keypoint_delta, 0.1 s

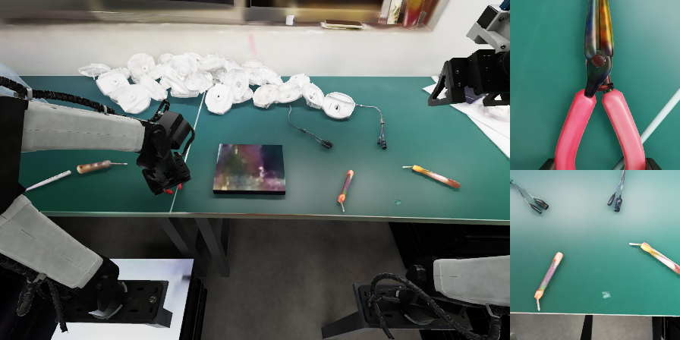R 364 241 352, 1 87 49, 100 0 -2, 94. L -240 533 380, -15 96 23, 83 0 55, 50. Camera 547, -1 78 63, 100 1 0

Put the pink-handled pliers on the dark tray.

L500492499469501475537501520
